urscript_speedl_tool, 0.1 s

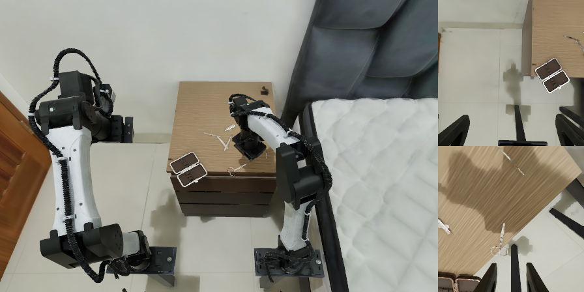R 101 799 492, 6 100 4, 64 -1 -76, 31. L -293 582 432, -1 88 47, 100 0 1, 94. Camera 1374, 0 83 56, 100 0 0

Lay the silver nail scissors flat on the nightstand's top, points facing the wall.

speedl(in_tool([-0.019, -0.026, 0.048, -0.01, -0.11, 0.18]), a=5) # right
rq_move(171) # right
speedl(in_tool([0.000, 0.000, 0.000, 0.00, 0.00, 0.00]), a=5) # left
rq_move(0) # left
